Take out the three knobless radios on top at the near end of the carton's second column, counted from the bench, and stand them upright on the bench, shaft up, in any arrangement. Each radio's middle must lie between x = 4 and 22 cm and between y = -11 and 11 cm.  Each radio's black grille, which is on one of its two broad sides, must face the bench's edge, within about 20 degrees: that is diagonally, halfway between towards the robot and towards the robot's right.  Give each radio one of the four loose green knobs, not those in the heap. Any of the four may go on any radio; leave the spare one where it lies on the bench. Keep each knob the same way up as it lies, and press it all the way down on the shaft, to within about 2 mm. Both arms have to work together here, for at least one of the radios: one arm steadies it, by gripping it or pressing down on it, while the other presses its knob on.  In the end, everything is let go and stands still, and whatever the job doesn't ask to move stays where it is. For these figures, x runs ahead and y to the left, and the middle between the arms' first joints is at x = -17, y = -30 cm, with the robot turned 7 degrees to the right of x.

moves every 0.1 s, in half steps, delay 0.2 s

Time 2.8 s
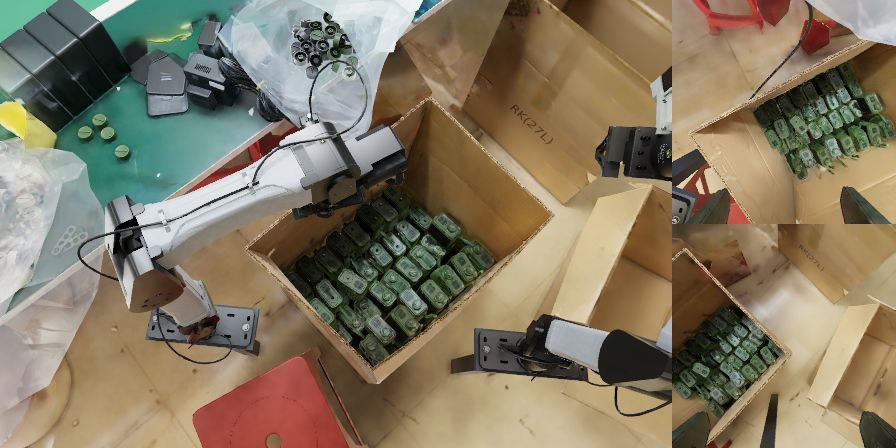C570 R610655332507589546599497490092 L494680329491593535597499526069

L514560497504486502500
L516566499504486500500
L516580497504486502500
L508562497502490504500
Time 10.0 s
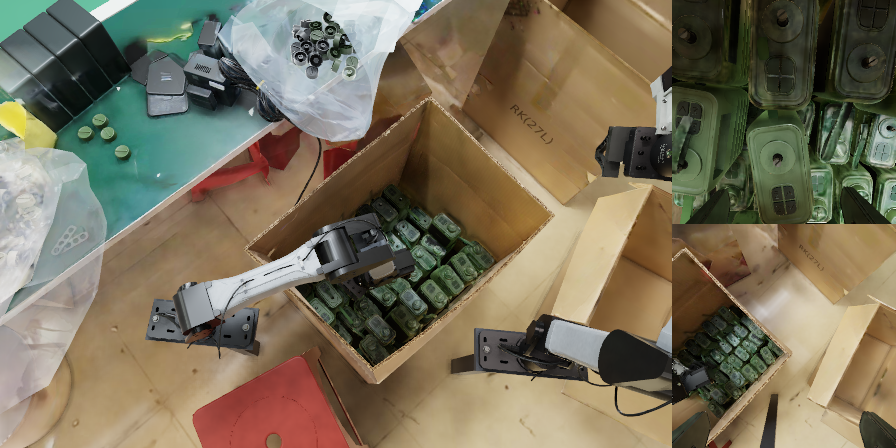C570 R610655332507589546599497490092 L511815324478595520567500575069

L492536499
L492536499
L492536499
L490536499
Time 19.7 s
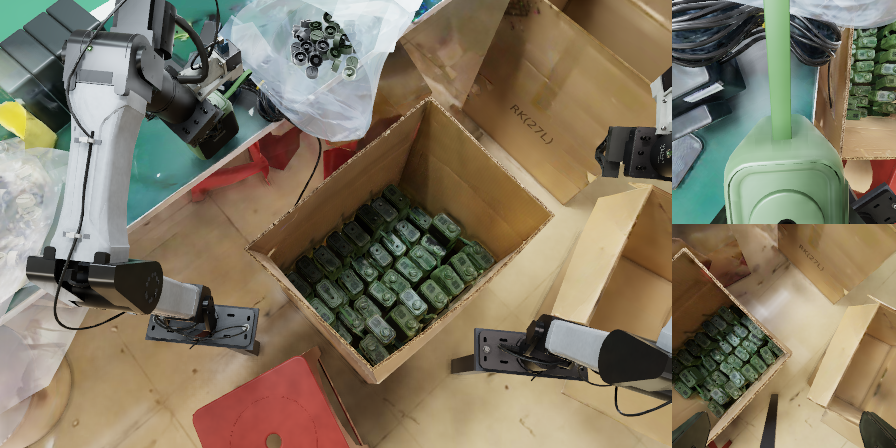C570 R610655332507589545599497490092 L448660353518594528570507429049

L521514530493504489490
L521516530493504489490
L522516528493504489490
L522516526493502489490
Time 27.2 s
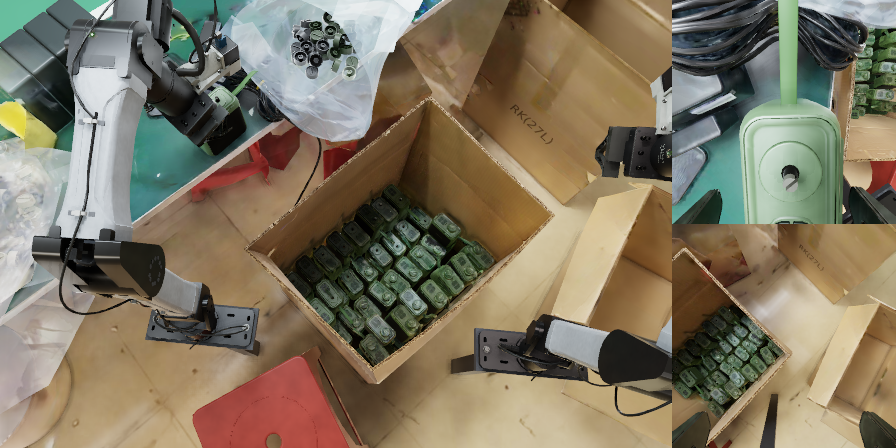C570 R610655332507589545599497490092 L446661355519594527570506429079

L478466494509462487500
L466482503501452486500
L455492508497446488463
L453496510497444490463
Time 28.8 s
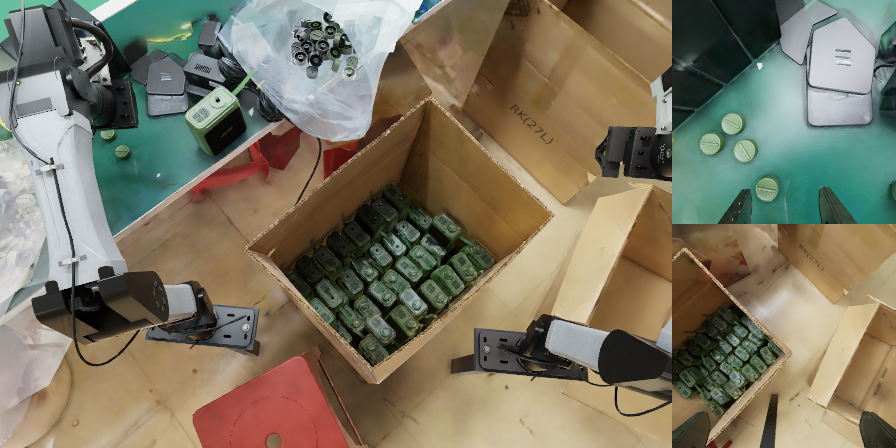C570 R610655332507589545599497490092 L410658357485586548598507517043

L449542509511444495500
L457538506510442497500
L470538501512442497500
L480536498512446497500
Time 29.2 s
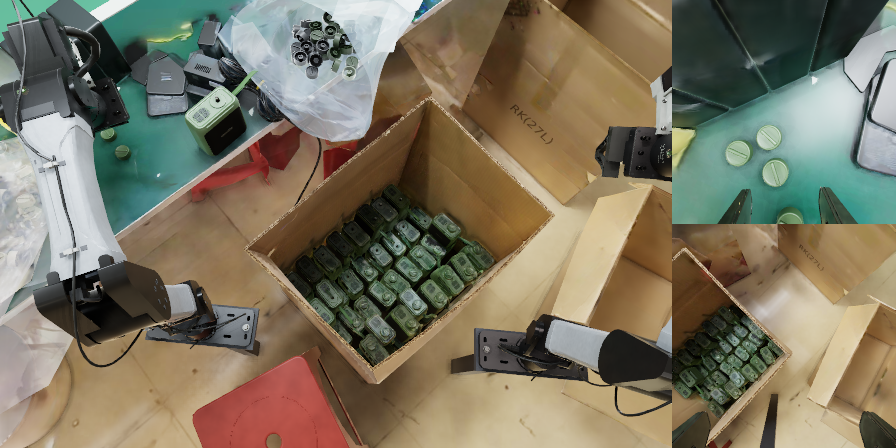C570 R610655332507589545599497490092 L401664359472584547590505543043

L490532499510456497500
L494526501508468499500
L496522502506476499500
L498522502506484499500
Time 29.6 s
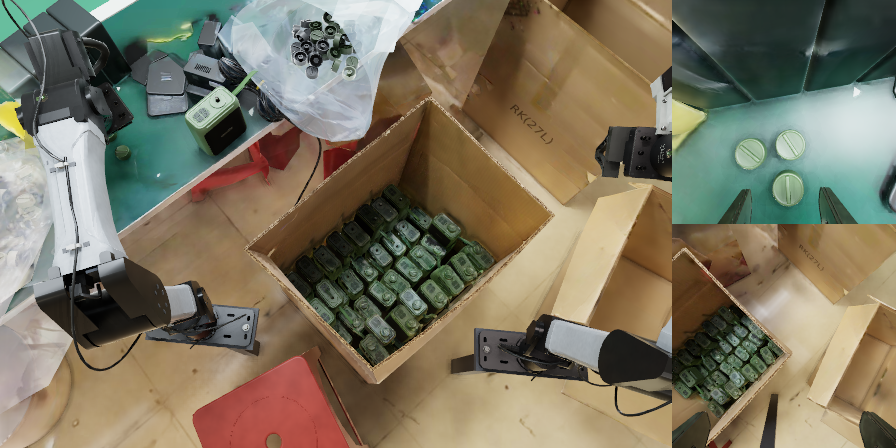C570 R610655332507589545599497490092 L398670359462582543577503563043

L500520504506486501500
L502520504504490500500
L502522504502490500500
L502516504502492500500
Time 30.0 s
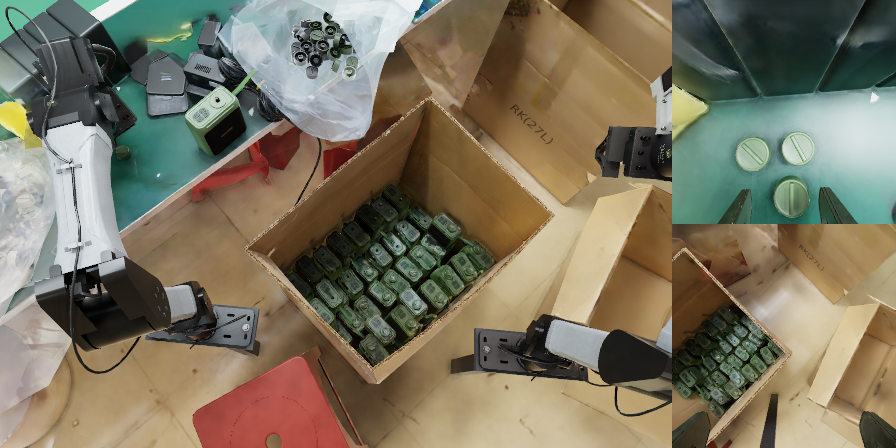C570 R610655332507589545599497490092 L397673358458581541572502569043

L502510504502494500500
L501506506
L501504506
L503506506
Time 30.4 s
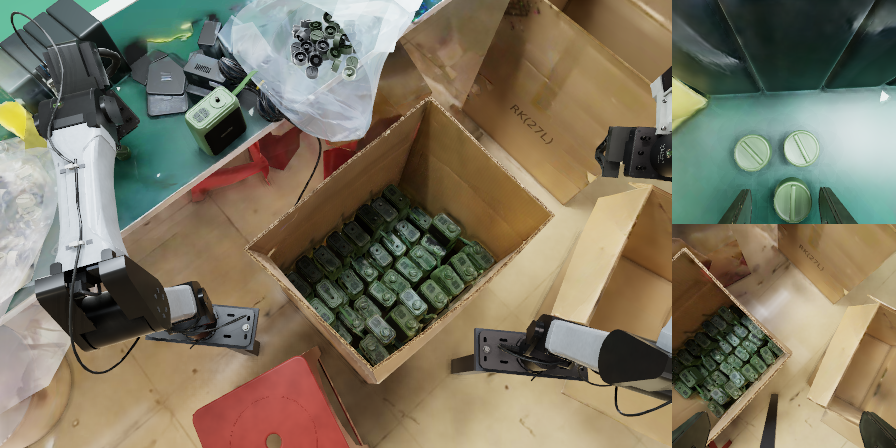C570 R610655332507589545599497490092 L397675358457581540570502571043

L503504506
L503506506
L503504506
L503506506
L503504506
L503506506
L503506506
L503506506
L503504506
L503504506
L502504504
L502506504
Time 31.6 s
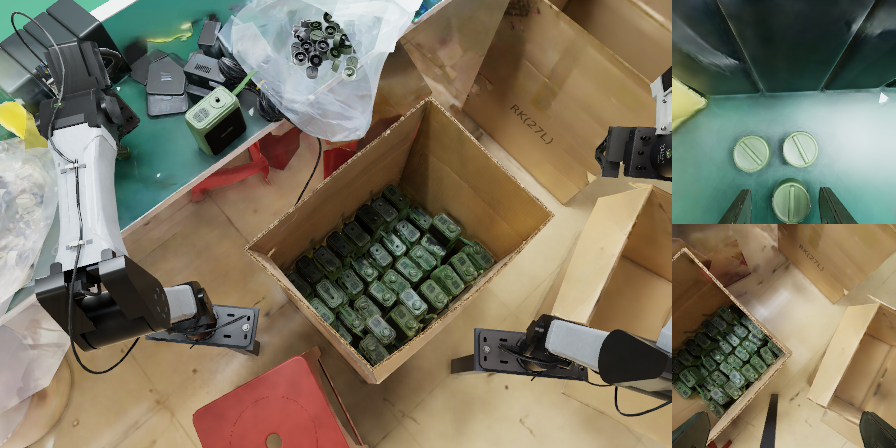C570 R610655332507589545599497490092 L397675358457581540570502572043

L502504504
L502504504
L502504504
L502504504
L502504504
L502504502
L500504502
L500504500
L500504500
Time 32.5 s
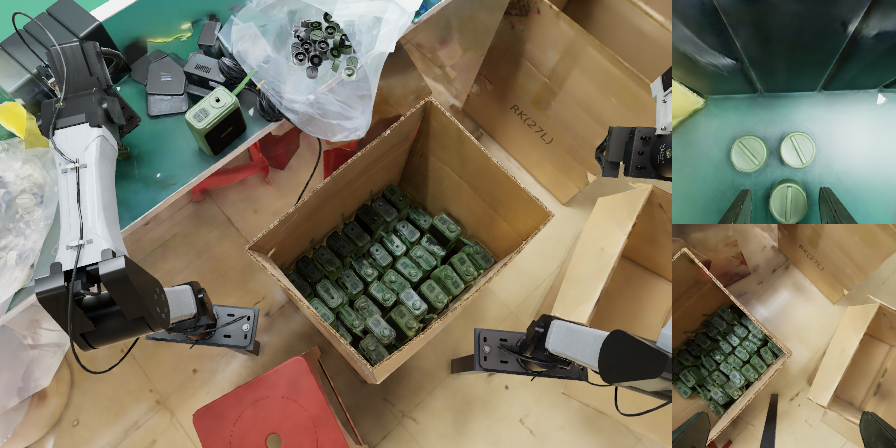C570 R610655332507589545599497490092 L398675359457580541569501572043

L500508502
L500512502
L502514500
L502514498
L502512500
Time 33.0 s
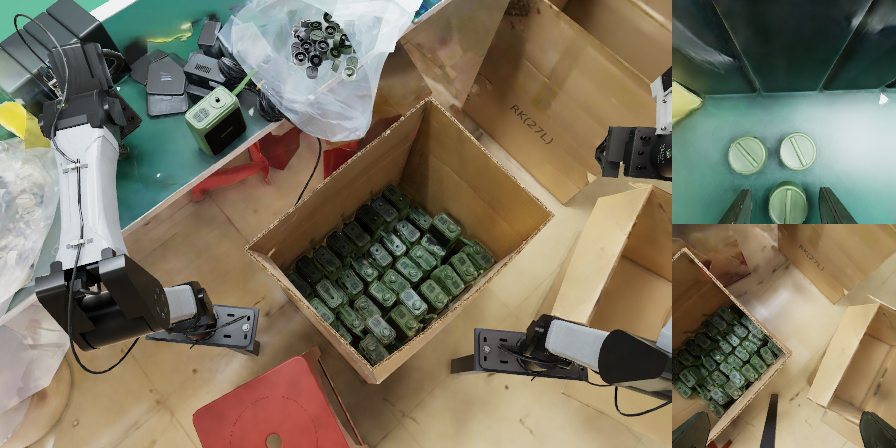C570 R610655332507589545599497490092 L398676359457580541569501572043

L502512500
L502506500
L502504498
L502504498500500498460
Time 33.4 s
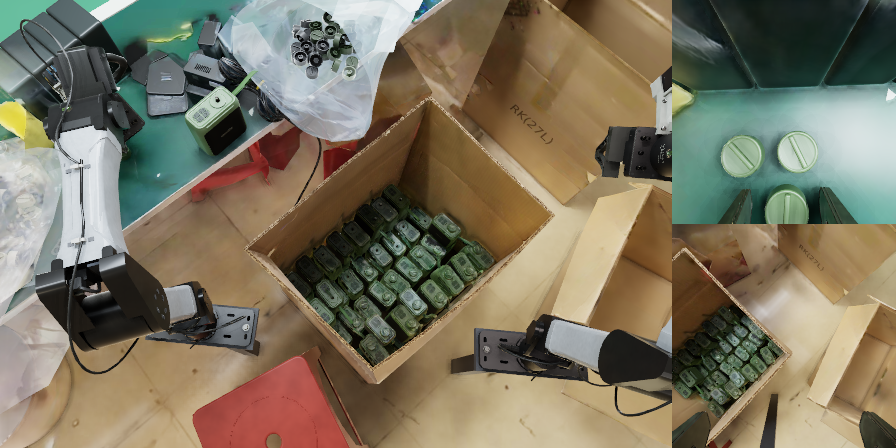C570 R610655332507589545599497490092 L398678359456580541569501572043

L502504498500500498460
L502504498498502498478
L502504498498502498478
L502504498498502500478
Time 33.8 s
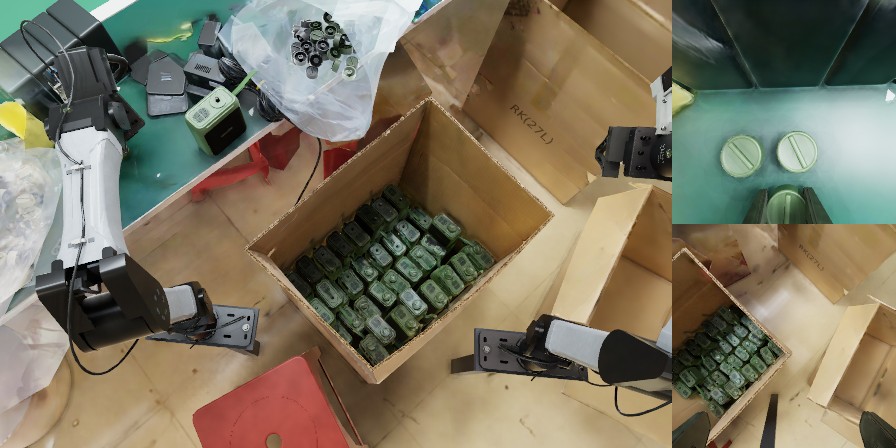C570 R610655332507589545599497490092 L398678359456580541569501572023

L502476498500508498490
L502446498500512498490
L508400503504526498490
L511360515512538501490
L533356517514548501490
L556368519512554501490
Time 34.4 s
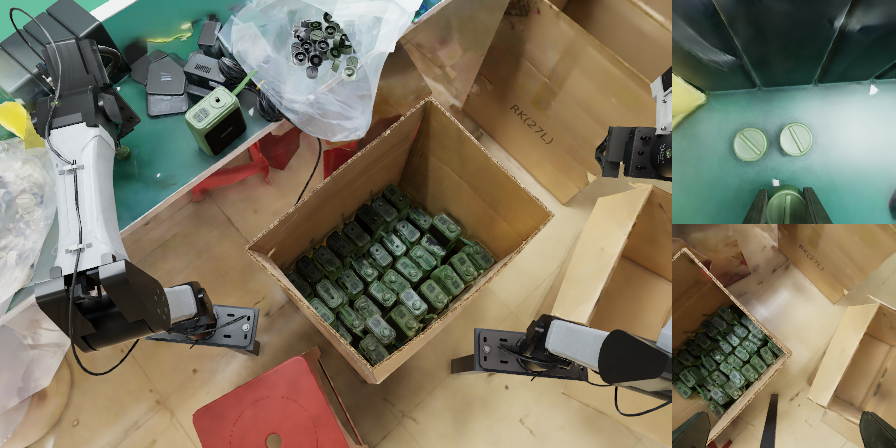C570 R610655332507589545599497490092 L399670358459581542573501568023

L576408521508552499490
L586438524506548499490
L592462523502544498490
L563474518502532498490
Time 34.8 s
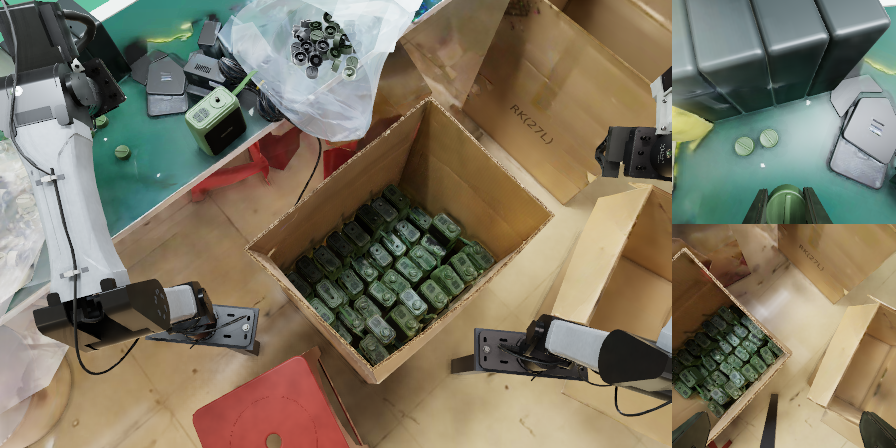C570 R610655332507589545599497490092 L406650358469577555586498551023

L563480516502528498490
L573488513502526498490
L591486514504530498490
L563486510504520498490
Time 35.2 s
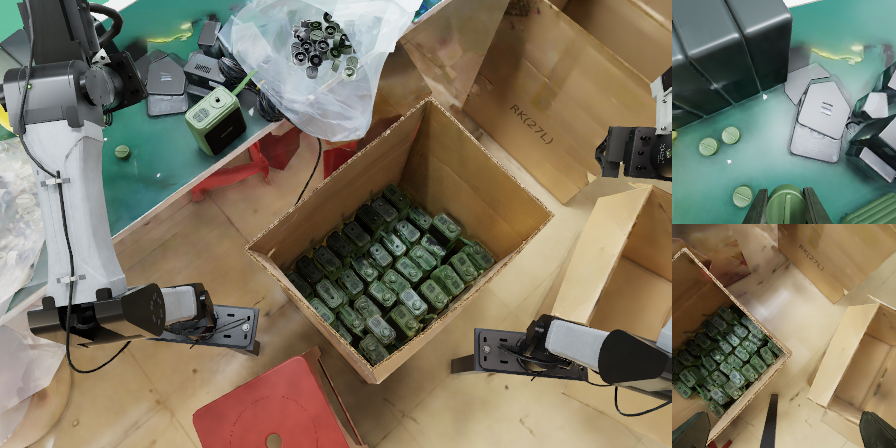C570 R610655332507589545599497490092 L418647361479577560593497536023

L560486508504516498490
L568484506506516499490
L582484508506520499490
L558484507506514499490
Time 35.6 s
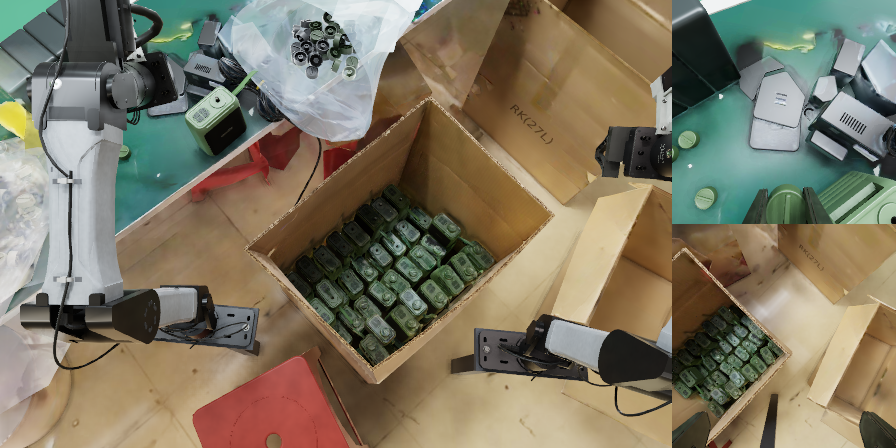C570 R610655332507589545599497490092 L431647362488577563598497522023

L551486509506510499490
L549486511506510499490
L553490511506510499490
L545492512504508498490
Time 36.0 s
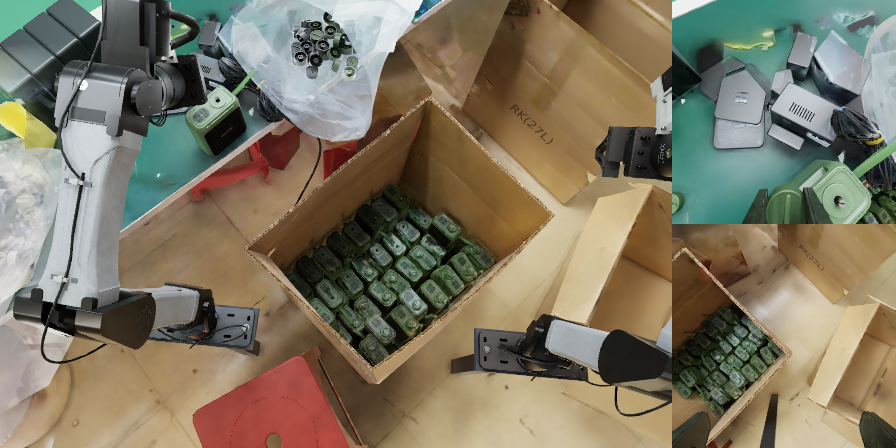C570 R610655332507589545599497490092 L442646362495576565599497512023

L537494513502506498490
L529496513502504500490
L521492512
L515496511502504500490
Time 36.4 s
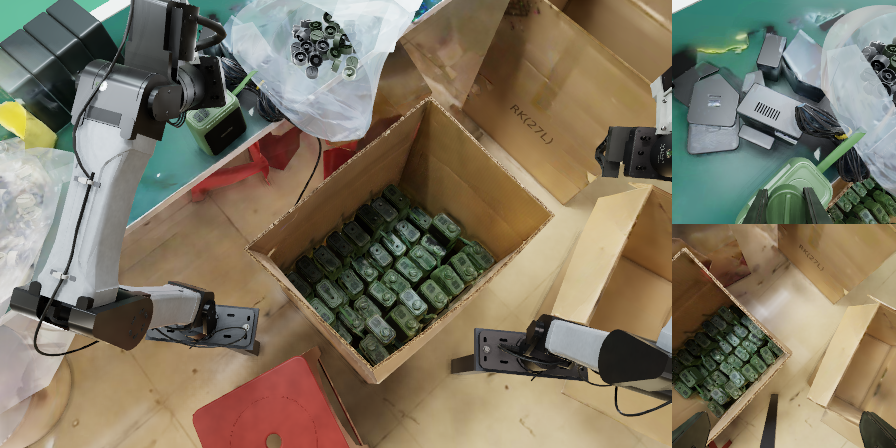C570 R610655332507589545599497490092 L449646362499575566600497506023

L511502511
L511508509496504502490
L513516507494506501490
L513520507492506503490
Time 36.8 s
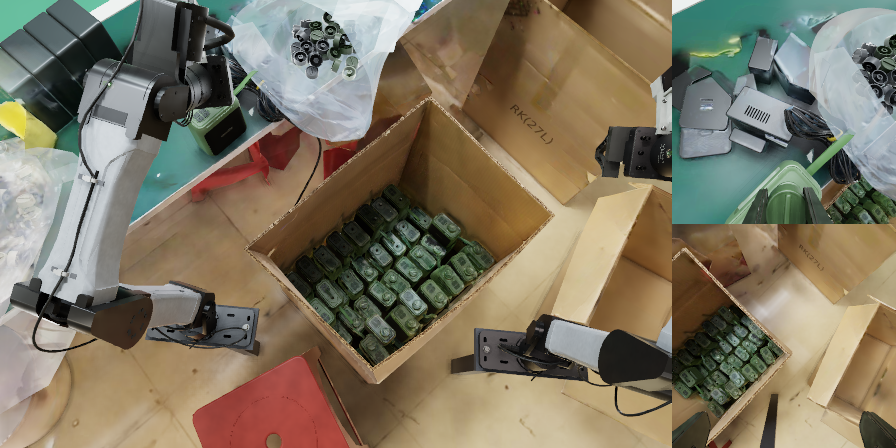C570 R610655332507589545599497490092 L451646363500574567600496504023

L512516505494504501490
L510516505494504501490
L506514503494504501490
L506514503494504501490
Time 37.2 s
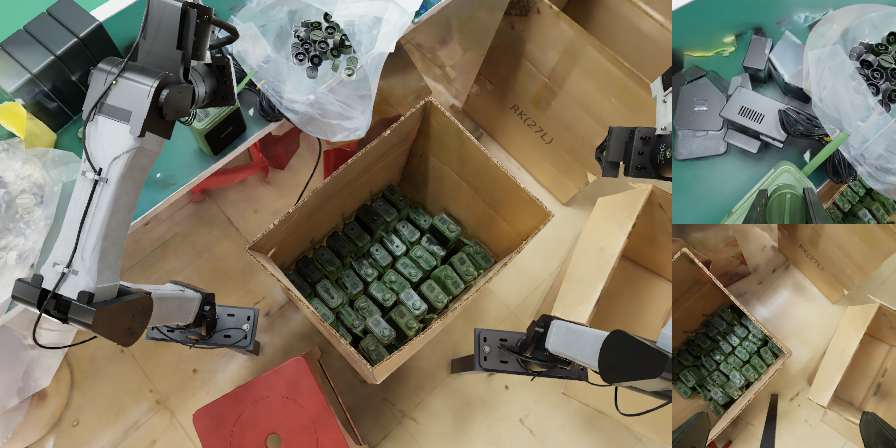C570 R610655332507589545599497490092 L452647363500575567600497503023

L506514505494502501490
L506514505494502501490
L506514505494502501490
L504514502494504501490
L504512502494504501490
L504510502
L504510502
L504508502
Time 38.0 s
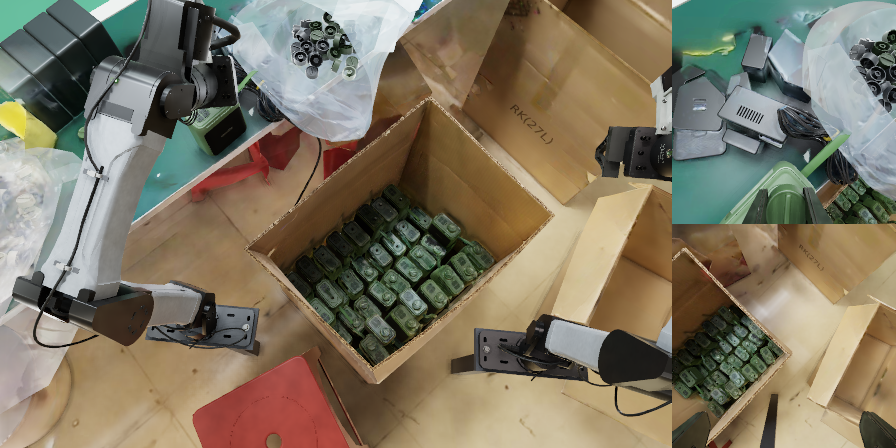C570 R610655332507589545599497490092 L453647364500575566600497503023

L504508500
L504508500
L504508500
L504508500
L504508500
L504506502
L504504502
hold
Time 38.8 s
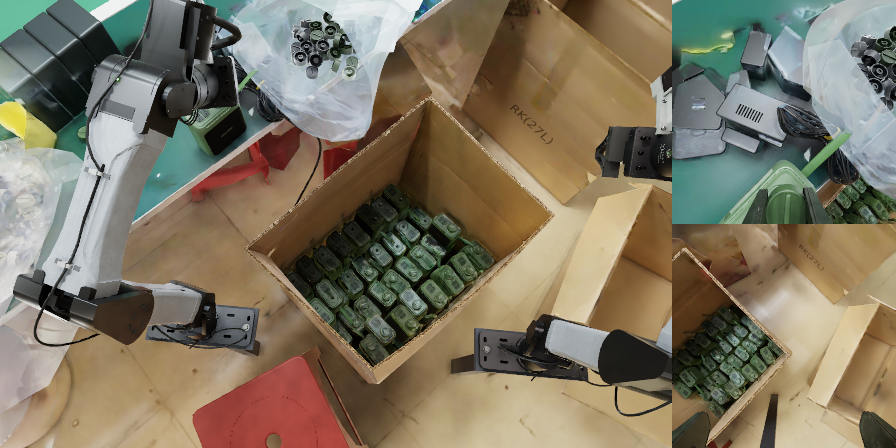C570 R610655332507589545599497490092 L453648364500576565600497503023

hold
hold
L496510496496500502490
L495522493492498503490
L495530493490498503490
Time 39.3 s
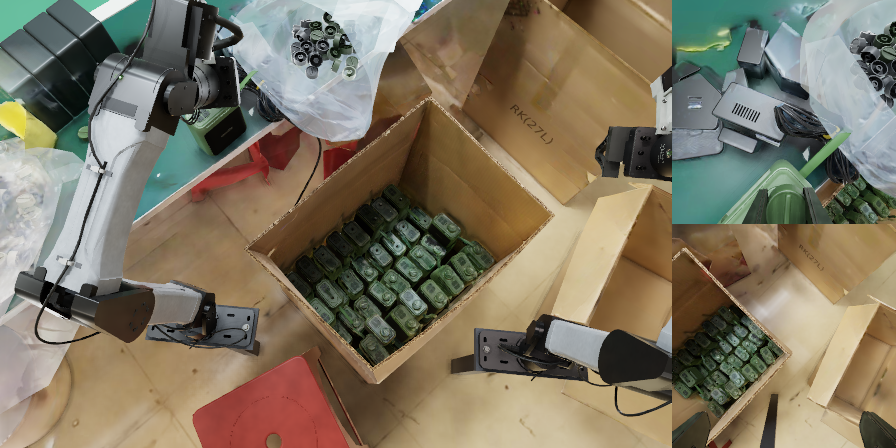C570 R610655332507589545599497490092 L453649364501577564600498502023

L494534495490498503490
L494534495492498503490
L496532496492498503490
L496520496494500501490
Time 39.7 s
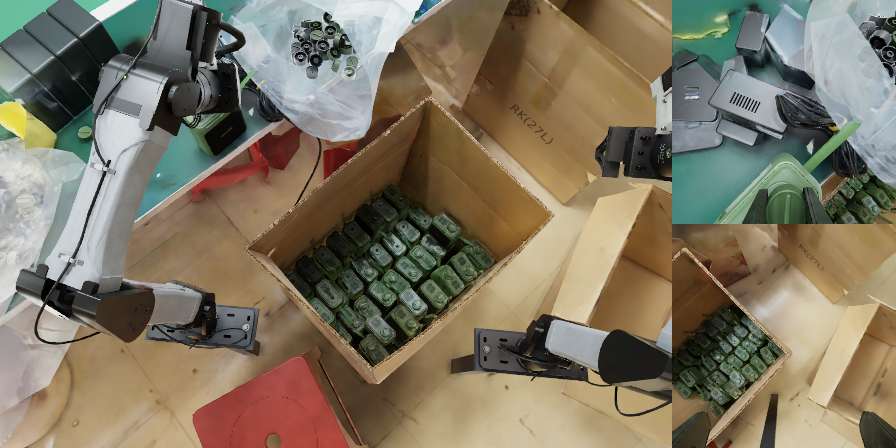C570 R610655332507589545599497490092 L453653363499580560600499502023

L496518498496498502490
L496524496494500503490
L497528494492500503490
L496524496494498503490
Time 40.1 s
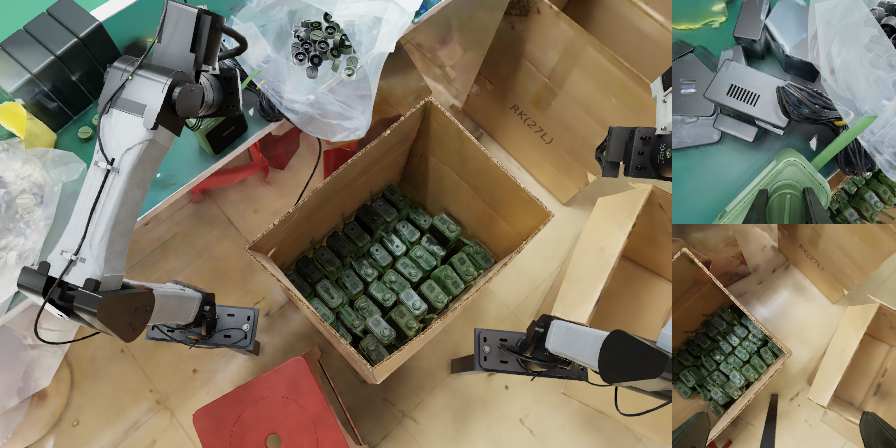C570 R610655332507589545599497490092 L453655362498581558600500502023

L496530496492498503490
L494534497490498503490
L494534497490498503490
L496534496489498505490
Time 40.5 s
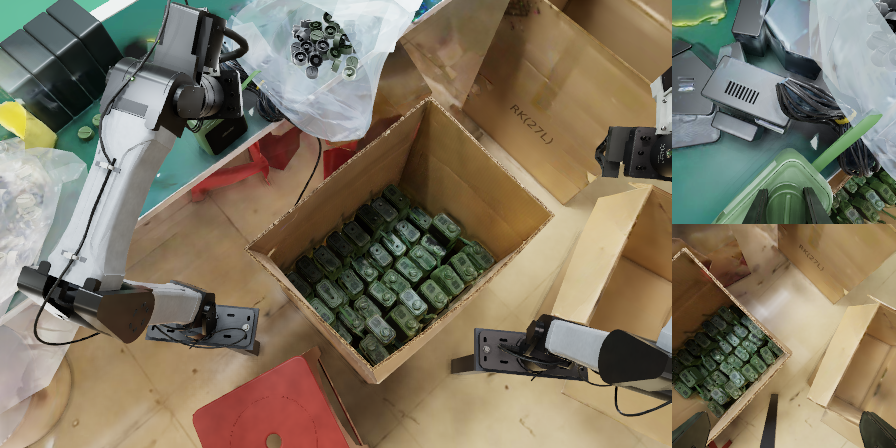C570 R610655332507589545599497490092 L453656362498581558600501502023

L498534496489500505490
L496534498489498505490
L494534497487498505490
L494534497487498505490
L496534498490498503490
L496534498490498503490
L498518498494500501490
L500504500500500500490
L500504500500500500520
L500506498498500500520
L498506500498500500516
L498504500
L498504500
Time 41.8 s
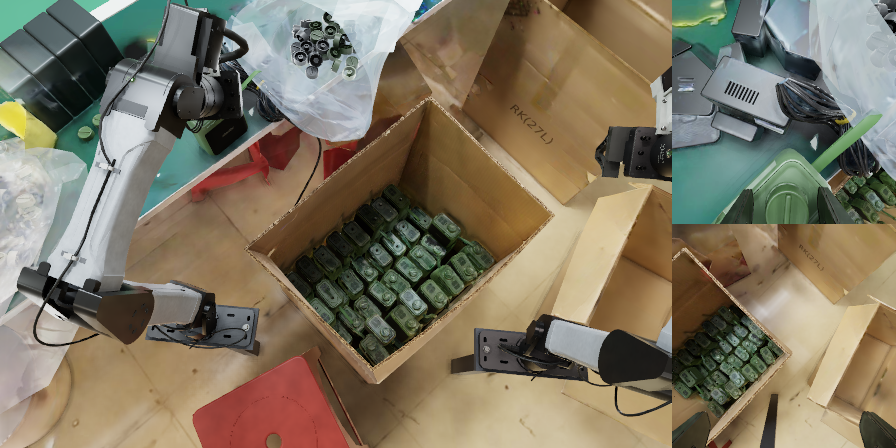C570 R610655332507589545599497490092 L453656362499581559600500502041

L500504500
L500480502506500499500
L502456504513500495500
L521438492517502494540
L540424482519504494540
L555446465510504497529
L558468459502500500512
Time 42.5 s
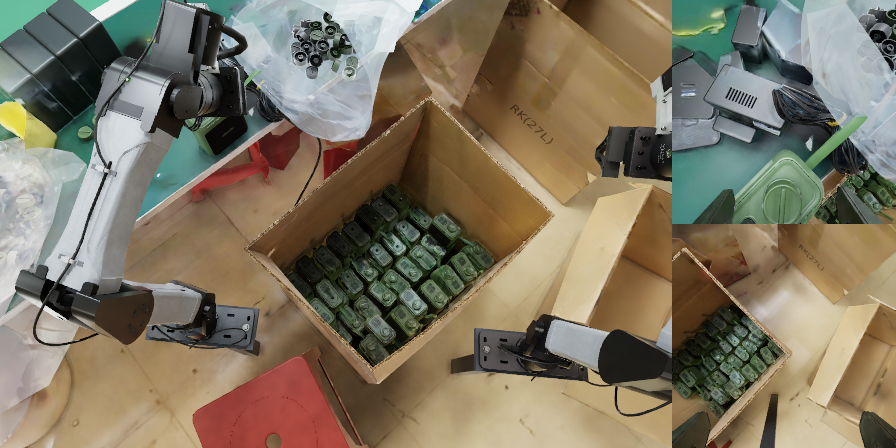C570 R610655332507589545599497490092 L455652361501579561600499499072

L558488457498498502505
L540490478500494500500
L540488476500492500500
L545486470500494502500
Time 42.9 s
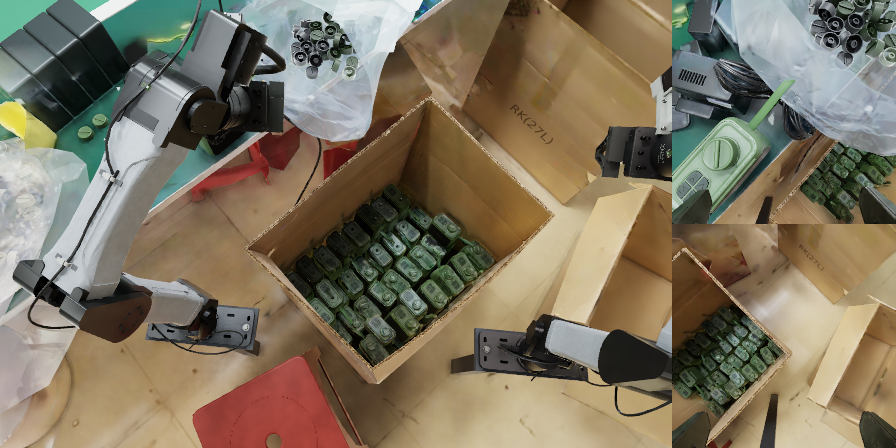C570 R610655332507589545599497490092 L466650353504582558600501491091

L560490461500496502500
L542488476502492498500
L542492478505492494500
L547494472505494490500
